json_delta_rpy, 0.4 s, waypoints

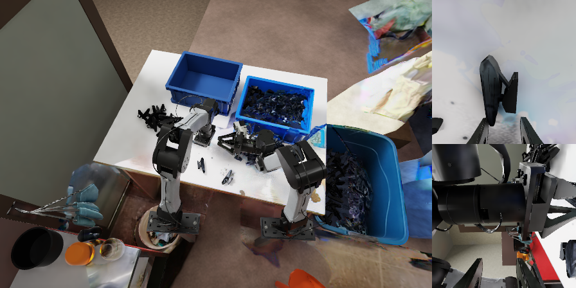R 307 54 142, 15 99 -1, -3 0 -100, 37. L 364 123 24, 3 0 -100, 95 -31 3, 36. Camera -133 43 959, 46 3 -89, 5 -100 -1

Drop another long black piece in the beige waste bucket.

{"right": {"rotation": {"roll": 0.0, "pitch": 0.1, "yaw": 0.0}, "grip": 0.41}, "left": {"position": {"x": -6.1, "y": 1.9, "z": 2.7}, "rotation": {"roll": 0.5, "pitch": 2.6, "yaw": 0.0}}}
